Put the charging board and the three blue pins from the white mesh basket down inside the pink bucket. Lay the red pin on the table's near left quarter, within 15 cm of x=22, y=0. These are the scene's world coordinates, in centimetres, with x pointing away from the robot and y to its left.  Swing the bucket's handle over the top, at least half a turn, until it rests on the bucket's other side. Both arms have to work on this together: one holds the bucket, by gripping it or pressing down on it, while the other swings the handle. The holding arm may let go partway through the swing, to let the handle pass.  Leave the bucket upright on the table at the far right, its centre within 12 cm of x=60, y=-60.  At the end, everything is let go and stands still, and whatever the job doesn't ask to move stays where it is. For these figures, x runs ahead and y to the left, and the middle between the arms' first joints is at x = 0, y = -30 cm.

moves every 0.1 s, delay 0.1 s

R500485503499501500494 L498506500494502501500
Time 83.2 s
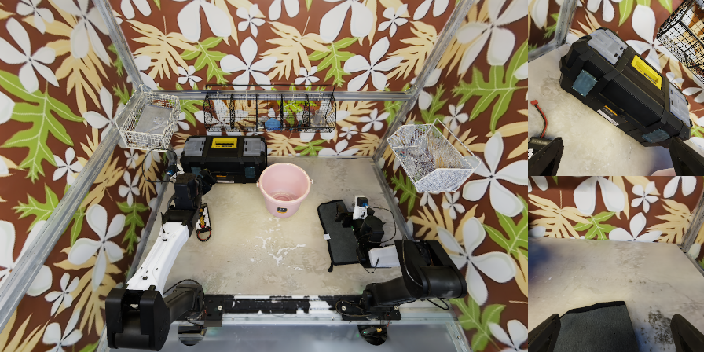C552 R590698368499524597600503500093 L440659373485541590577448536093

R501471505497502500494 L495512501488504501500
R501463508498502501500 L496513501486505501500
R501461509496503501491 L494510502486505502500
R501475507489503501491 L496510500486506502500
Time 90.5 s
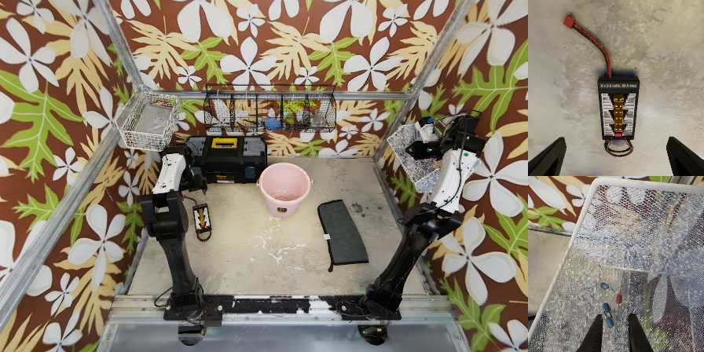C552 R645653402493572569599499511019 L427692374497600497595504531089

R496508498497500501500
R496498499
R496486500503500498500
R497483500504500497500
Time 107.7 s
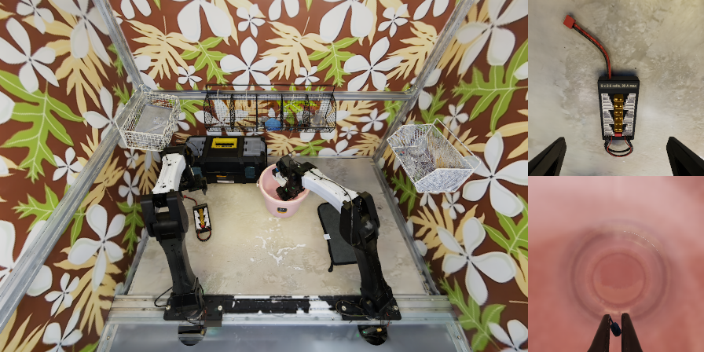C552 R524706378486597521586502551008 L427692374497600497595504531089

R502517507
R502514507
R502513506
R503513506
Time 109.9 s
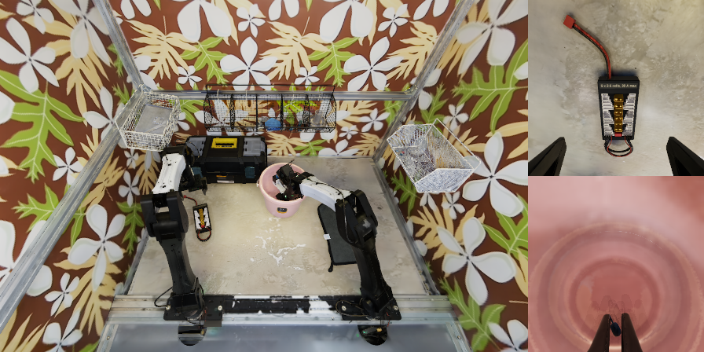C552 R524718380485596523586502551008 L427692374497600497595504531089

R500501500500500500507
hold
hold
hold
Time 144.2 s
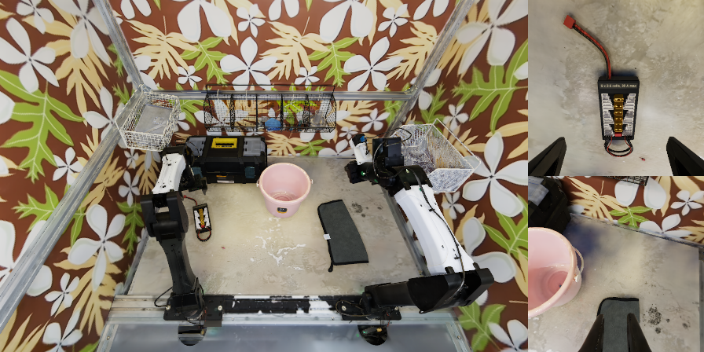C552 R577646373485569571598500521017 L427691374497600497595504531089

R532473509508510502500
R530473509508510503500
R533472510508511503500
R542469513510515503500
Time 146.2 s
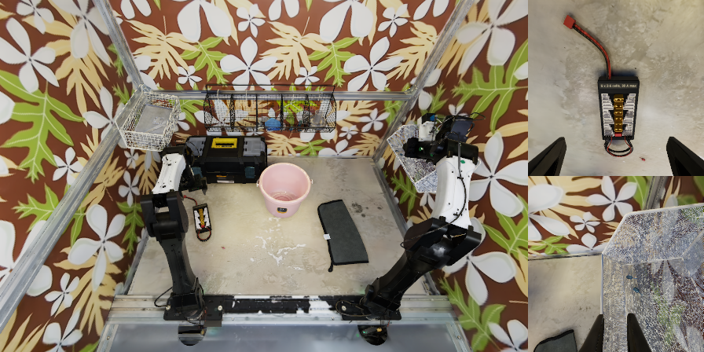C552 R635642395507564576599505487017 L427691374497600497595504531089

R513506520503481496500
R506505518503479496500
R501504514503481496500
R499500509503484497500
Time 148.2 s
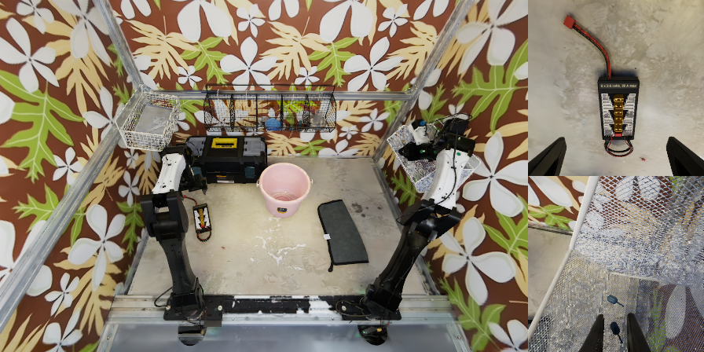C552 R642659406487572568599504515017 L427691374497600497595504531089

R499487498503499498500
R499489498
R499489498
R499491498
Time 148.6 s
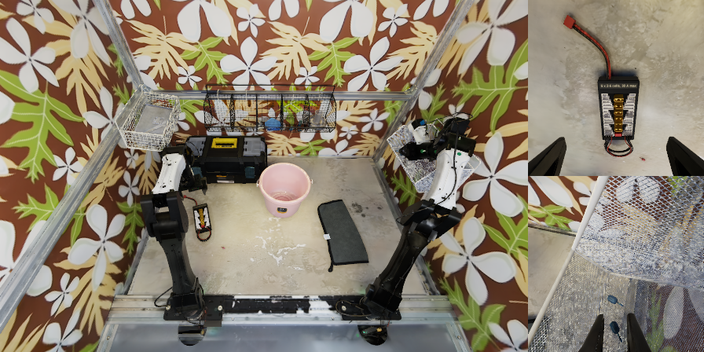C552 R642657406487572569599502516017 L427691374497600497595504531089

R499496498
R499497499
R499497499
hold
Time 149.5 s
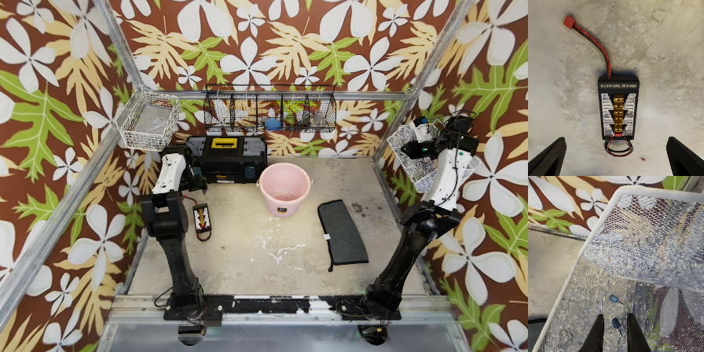C552 R642655405488571570599501516017 L427691374497600497595504531089

hold
hold
R500497501
R500496501
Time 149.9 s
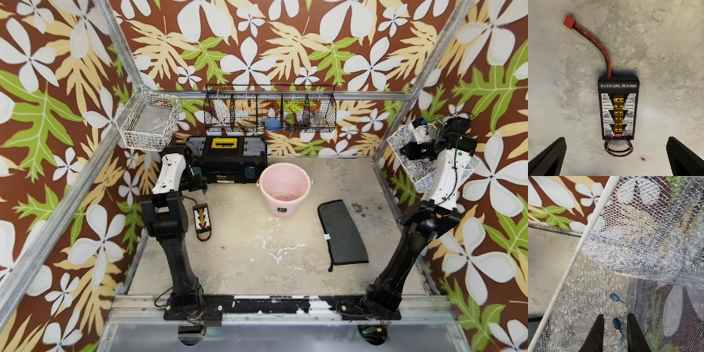C552 R642656405487572568599502516017 L427691374497600497595504531089

R500496501
R500495501
R500495500
R500495500
R500498502
R500500504
R500503503
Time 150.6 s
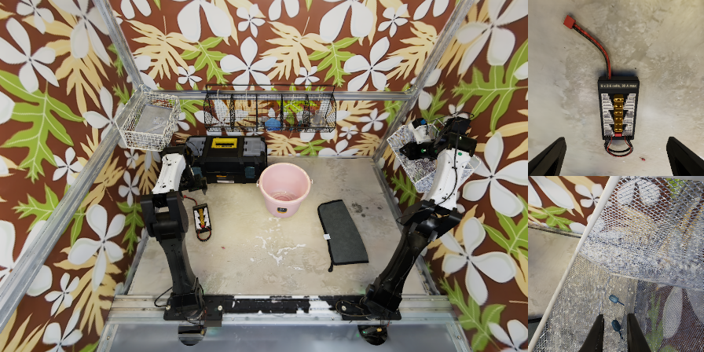C552 R642656406487571569599502516017 L427691374497600497595504531089

R500506502
R499509501
R500509501
R501511502
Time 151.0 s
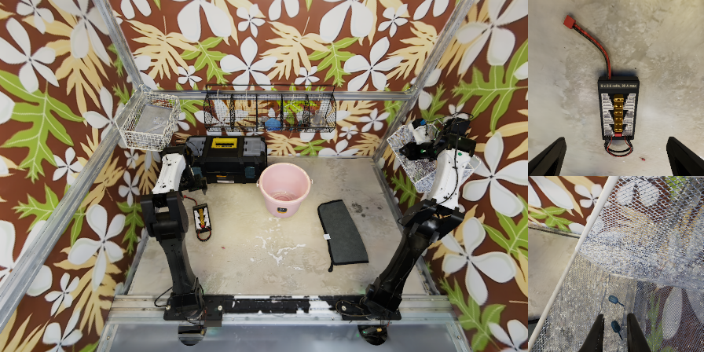C552 R642657406488571569599501517017 L427691374497600497595504531089

R501512502
R501512502
R501512501
R501508501
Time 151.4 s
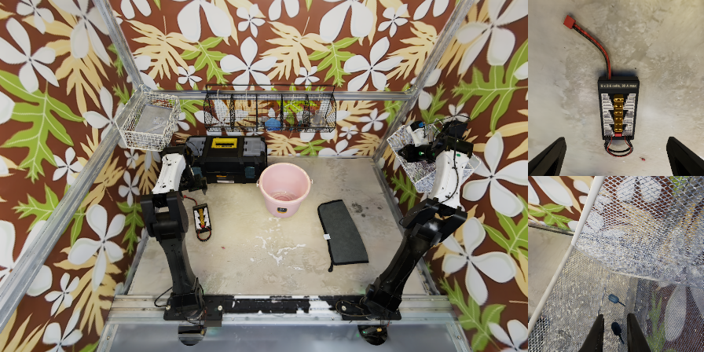C552 R642660406487571569599501517017 L427691374497600497595504531089

R501505501
R501504501
R501506500
R500506499
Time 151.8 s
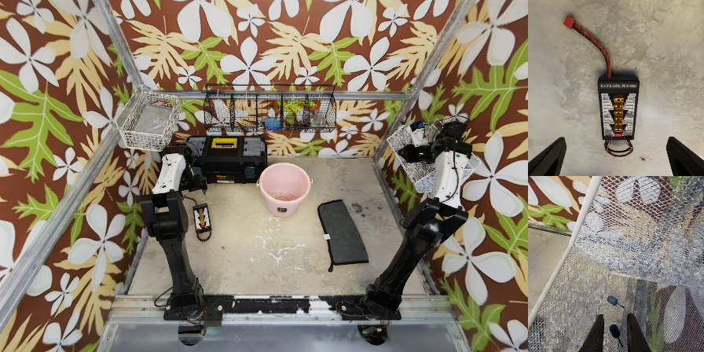C552 R642660406488570570599500517017 L427691374497600497595504531089

R500506499
R500506499
R500504499
R500504499
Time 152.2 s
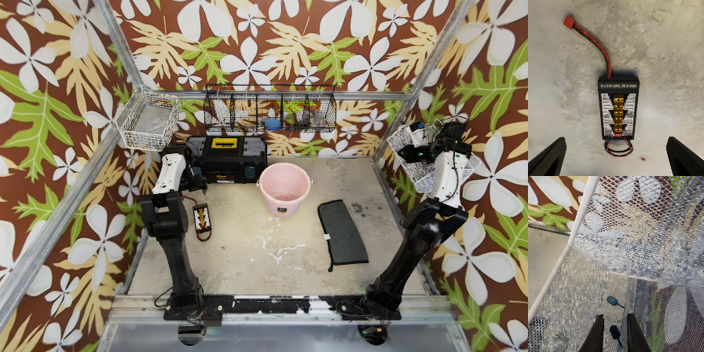C552 R642661406488570570599501517017 L427691374497600497595504531089

R500504499
R500504499
R500504499
R500504499
R500504499
R500504499
R500503499
R500504499
R500503499
R500503499
R500503499
R500503499
R500503499
R500503499
R500503499
R500503499
R500503499499500501495
R500503499499500501495
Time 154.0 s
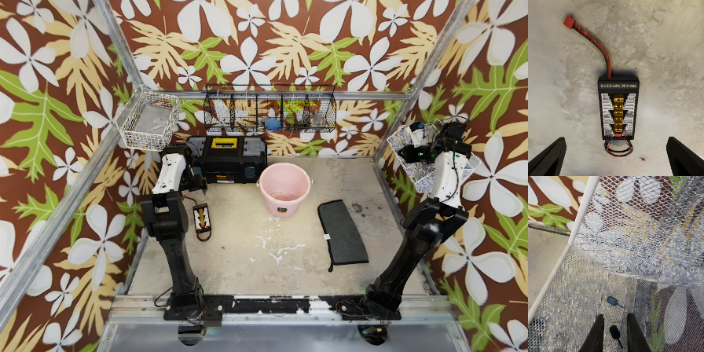C552 R642661406488570570599500517016 L427691374497600497595504531089

R500503499499500501494
R499503499499500501495
R499503500499500500495
R500503500499500500495
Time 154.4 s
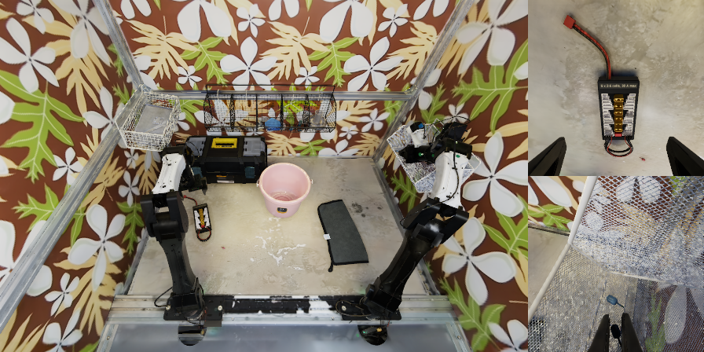C552 R642661406487570570599501517007 L427691374497600497595504531089

R500503500499500500495
R500503500499500500495
R500503500499500500506
R499495501501500500500
R499488501503500501500
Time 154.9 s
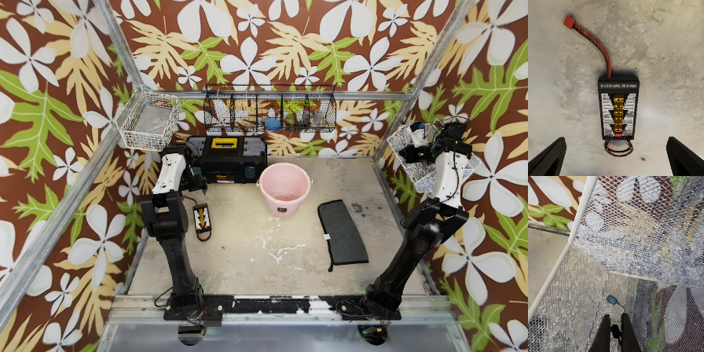C552 R642661406487570570599501517007 L427691374497600497595504531089

R498480502505500501500
R499473505508500500500
R501474508509500499500
R502477510509499499500
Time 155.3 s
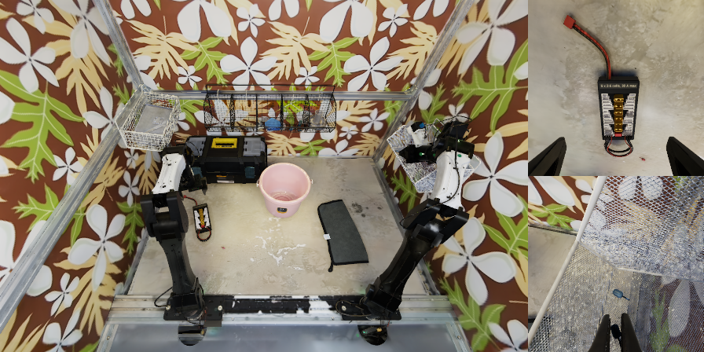C552 R641659404487571569599504516007 L427691374497600497595504531089

R502482510508499499500
R502484510508499498500
R502486509508499498500
R502486510508498498500
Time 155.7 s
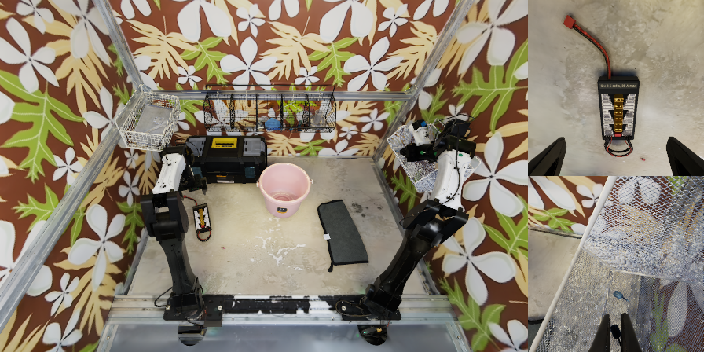C552 R641657405486570570599504515007 L427691374497600497595504531089

R502486509507498498500
R502486508507499498500
R503489506505499498500
R503495503503500498500
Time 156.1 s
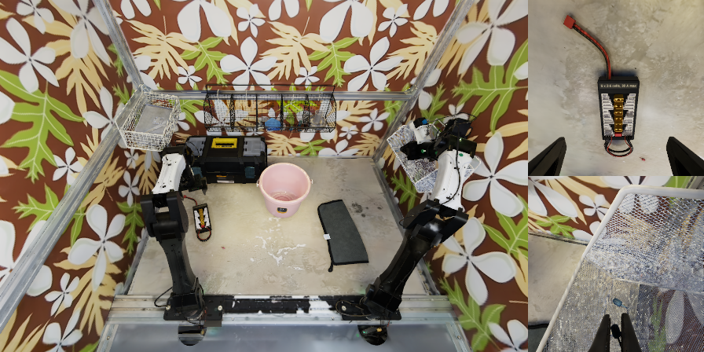C552 R641655406486567573599503517007 L427691374497600497595504531089

R502498501
hold
R501501498
R500502498
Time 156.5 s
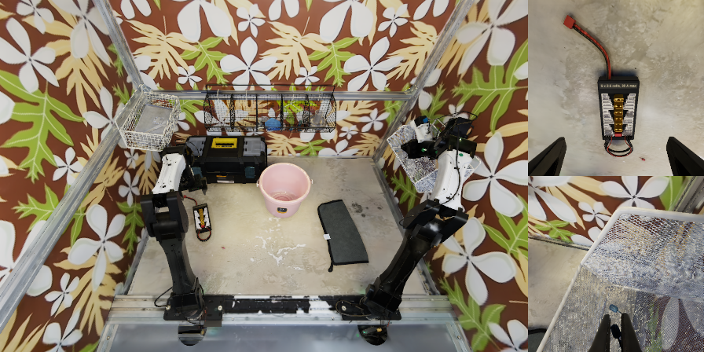C552 R642654408486565575599501517007 L427691374497600497595504531089

R500501498
R500500498
R500499498
R500499498
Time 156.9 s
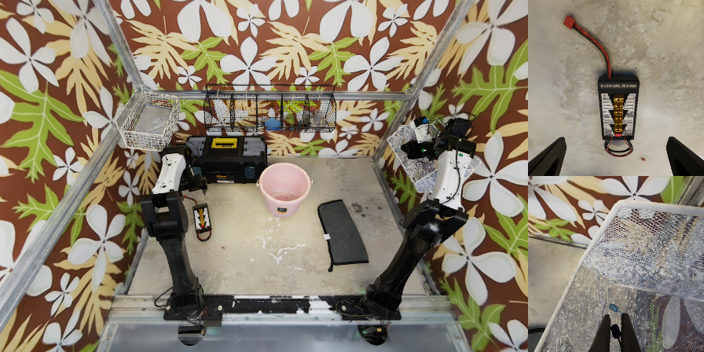C552 R642654408486566574599502517007 L427691374497600497595504531089

R500498498
R500496498
R500495498
R500495499
R500495499
R500495499
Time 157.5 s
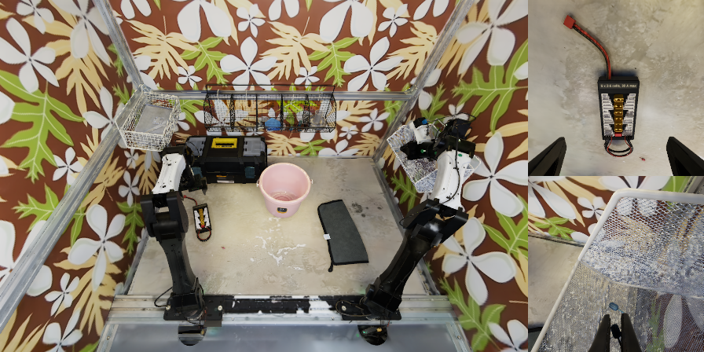C552 R642655407486566573599502517007 L427691374497600497595504531089

R500494499
R499495499
R500497500
R500498500
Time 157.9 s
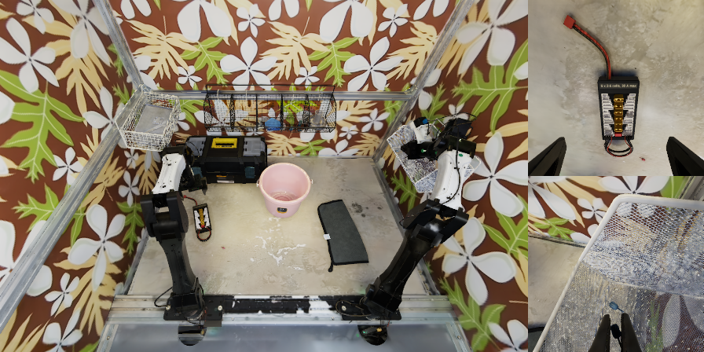C552 R642655407487566574599502516007 L427691374497600497595504531089

hold
hold
hold
hold
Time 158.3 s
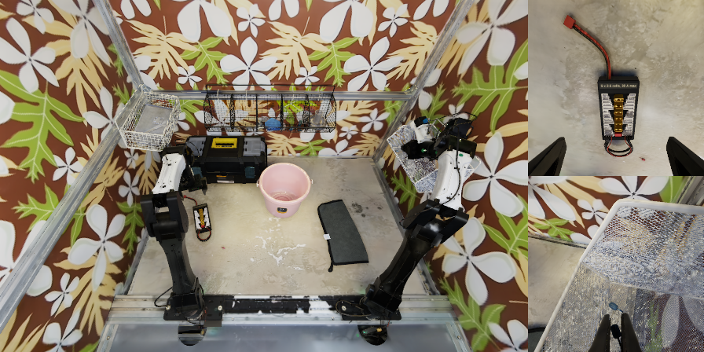C552 R642654407487566574599501516007 L427691374497600497595504531089

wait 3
R498488495502502501500
R497475489504504502500
R493463478505511502500
R490458470505518503500
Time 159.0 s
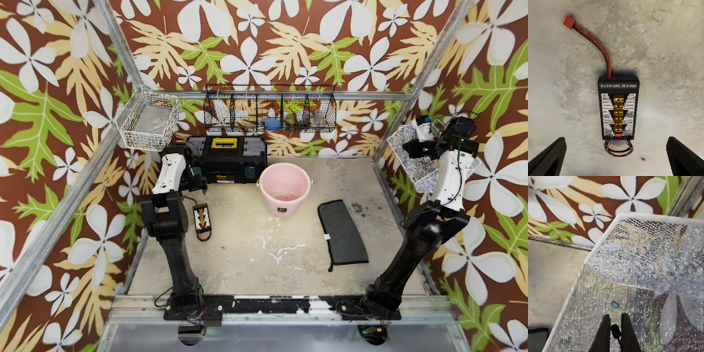C552 R641650405488564576599501514007 L427691374497600497595504531089

R483462468504523503500
R478465474505525503500
R470480483503518503500
R466493490501511503500
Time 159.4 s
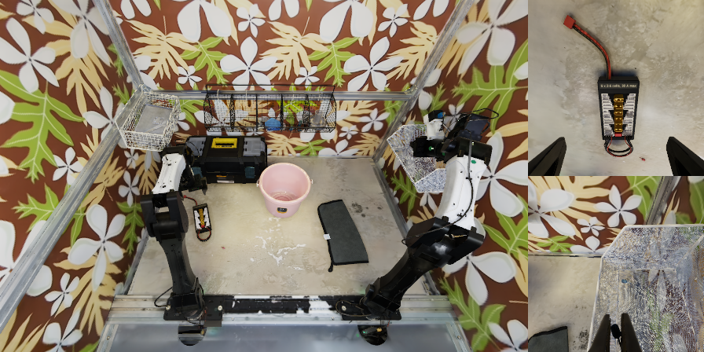C552 R634635392503561579600502495007 L427691374497600497595504531089

R468503494500507502500
R479509499499505502500
R475509500499504501500
R471508500500504501500
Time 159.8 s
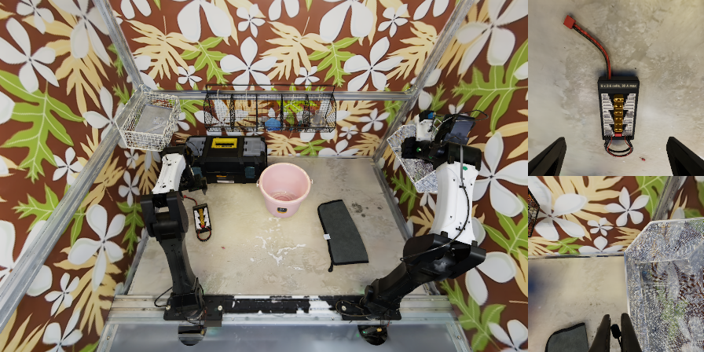C552 R623633387506561579599504490007 L427691374497600497595504531089

R461509498
R470506500
R472506502501502500500
R471510504500501499500
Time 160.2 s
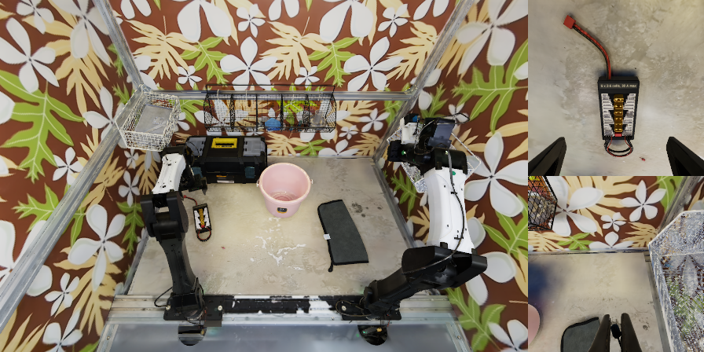C552 R611634385505562579600504491007 L427691374497600497595504531089

R464515503498499499500
R470513504
R472512504498497499500
R470513504496495499500
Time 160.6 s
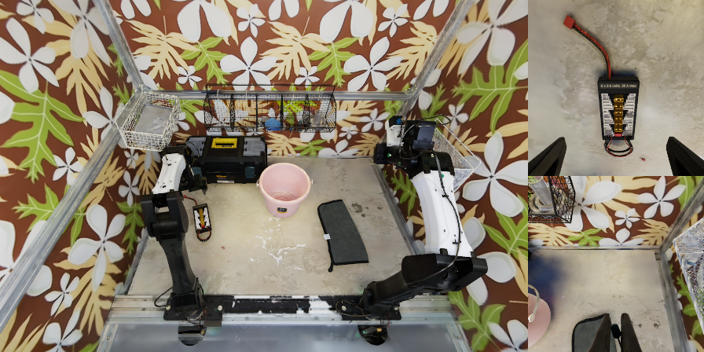C552 R600636384502563578600503495007 L427691374497600497595504531089

R462517503493492498500
R467517502493493499500
R467519502492493499500
R466521504492493498500
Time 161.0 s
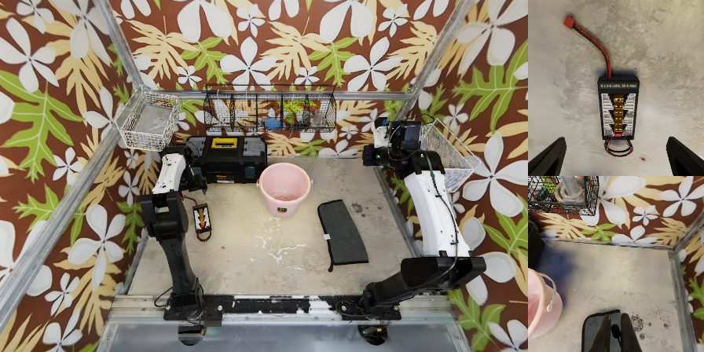C552 R589637382497565576600502503007 L427691374497600497595504531089

R459525505491491498500
R466523506492493498500
R468524506491494498500
R466523506492494498500
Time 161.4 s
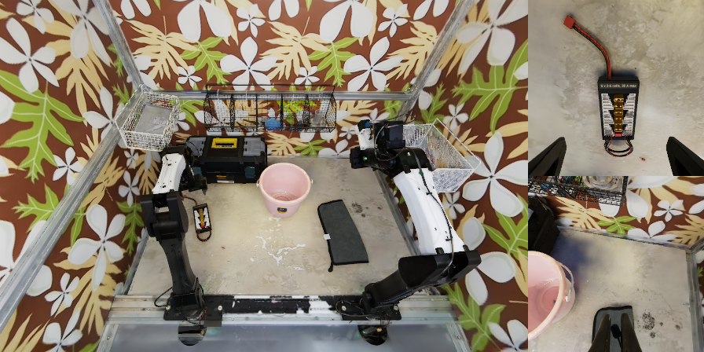C552 R578640382490570571599501513007 L427691374497600497595504531089

R458525505491492498500
R465524504492494498500
R467524505492494498500
R465524505492494497500
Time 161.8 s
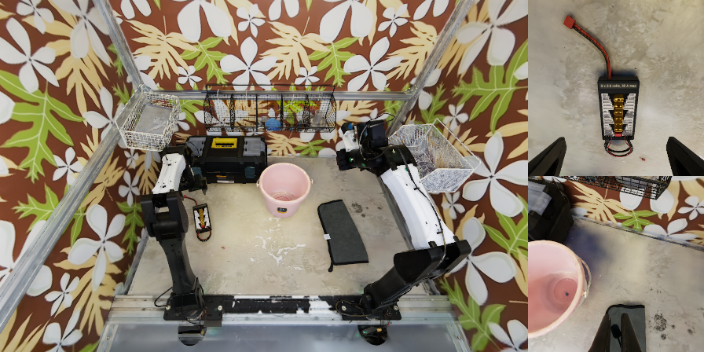C552 R567644381485574566598500522007 L427691374497600497595504531089

R457525505492493497500
R465524504492494498500
R466526503491495498500
R465526503491494497500
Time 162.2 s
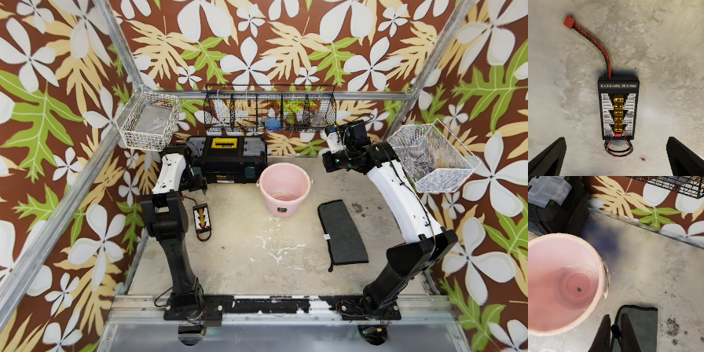C552 R556647381481577561595500530007 L427691374497600497595504531089

R457527503491492497500
R464527502492493497500
R466531501491493497500
R466533501490492497500
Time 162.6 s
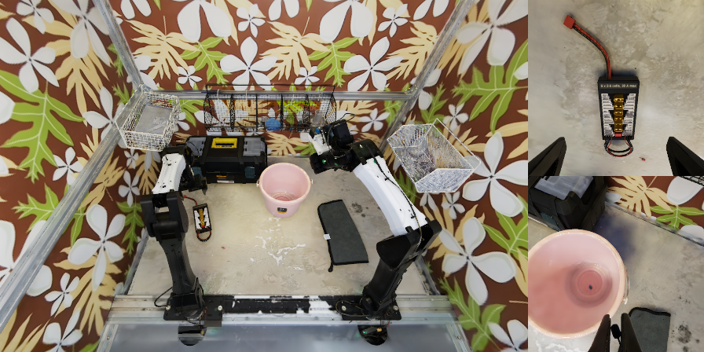C552 R545650381477580555592500538007 L427691374497600497595504531089

R459535502489490497500
R464533501490491497500
R466540498489492497500
R470544497489493496500
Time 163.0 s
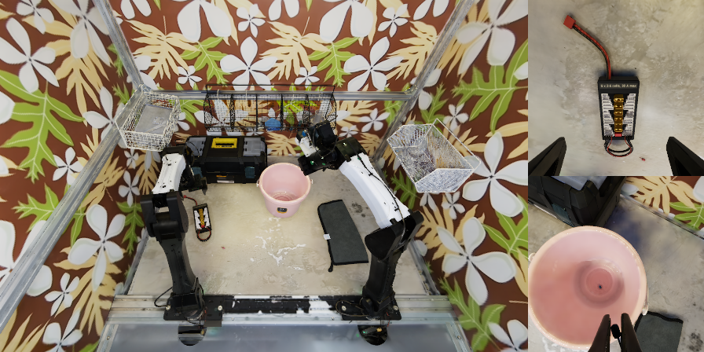C552 R536656382475584548590501544007 L427691374497600497595504531089

R468544499490493496500
R469551500490494495500
R473556500489496495500
R479554500490498495500
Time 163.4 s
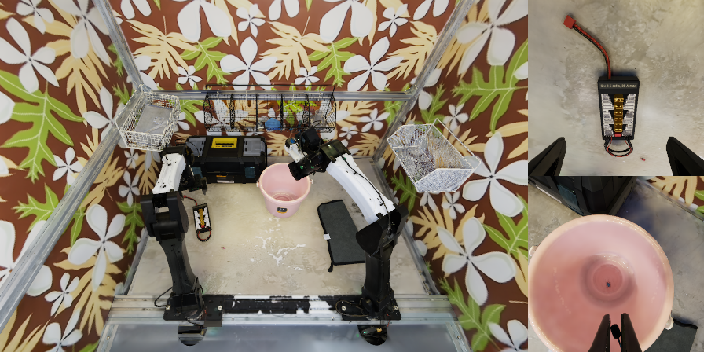C552 R529665381476588541587501549007 L427691374497600497595504531089

R484559501490499495500
R488564501490499495500
R490562501491500495500
R490563502491500495500
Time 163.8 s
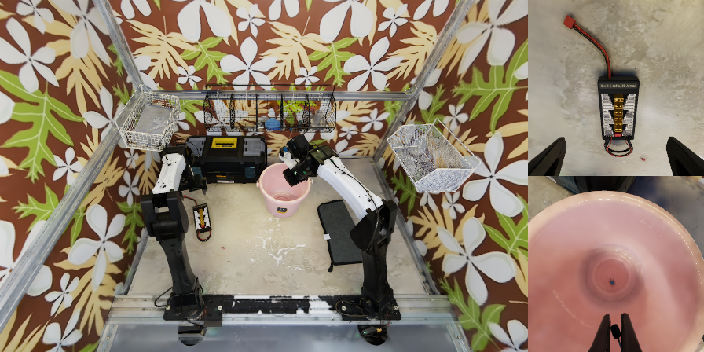C552 R527677380479592534587501550007 L427691374497600497595504531089

R490563503492500495500
R491560502492500495500
R492564500492499495500
R493565499493500496500
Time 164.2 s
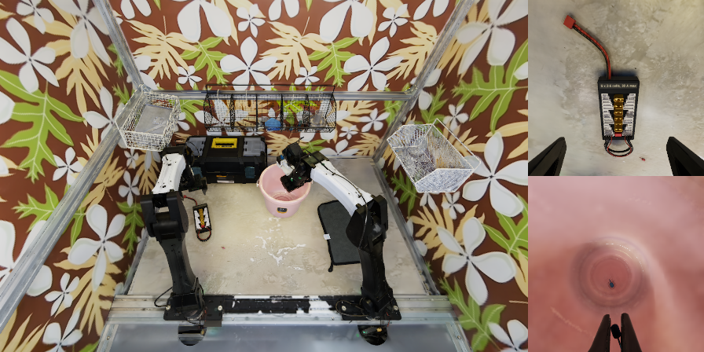C552 R526689381483594528587501550007 L427691374497600497595504531089

R494555498494499497500
R494553498496499498500
R493549499497500498500
R494548498497500498500
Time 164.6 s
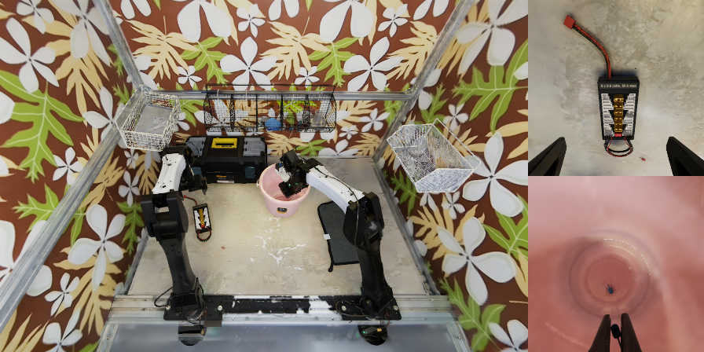C552 R526700381484596525587501550007 L427691374497600497595504531089

R494540498
R495538497497499499500
R495538495497499498500
R496539494496499498500
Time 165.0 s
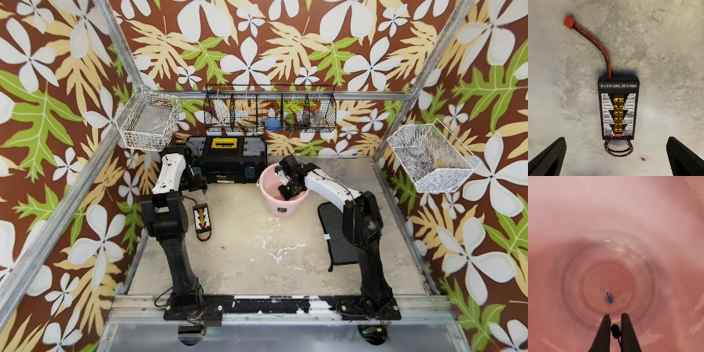C552 R526706382484595526587501550007 L427691374497600497595504531089

R497537494496500498500
R497536494496500498500
R497536493496500498500
R497537493496500497500
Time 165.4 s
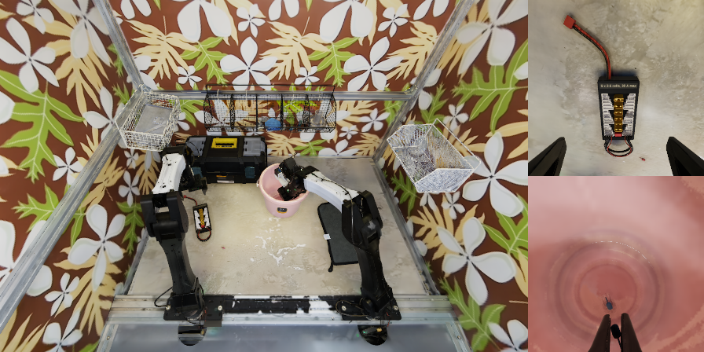C552 R525709382483595527587501550007 L427691374497600497595504531089

R498537493495499497500
R498534492495499497500
R498531491495499497500
R499528491495499497500
